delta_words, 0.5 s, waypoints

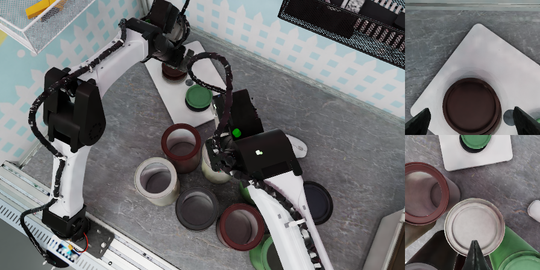R 60 569 195, -11 93 36, 96 0 29, 0. L -79 685 542, 20 88 44, 90 1 -44, 99. Camera 762, 1 93 37, 100 -2 0

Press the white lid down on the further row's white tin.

R down 34 away 2 tipaway 0 L left 3 down 9 tipaway 0 open 1
